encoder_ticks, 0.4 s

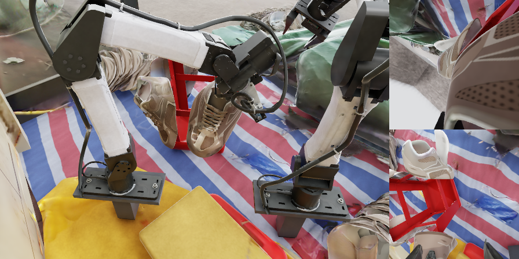R joints -3 83 101 -84 -15 26, 301 -199 452, 42 25 -87, -33 -85 -40, 60. L joints -70 83 61 -30 -48 98, 238 -64 352, 84 -15 -52, -19 82 -54, 6. Camera -415 0 734, 75 7 -66, 10 -100 0
2019,2990,3197,1095,1877,2343,60,1248,2997,2746,1710,1505,3164,6

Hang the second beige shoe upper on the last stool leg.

2019,2990,3197,1095,1877,2343,60,1274,3050,2755,1783,1543,3179,0
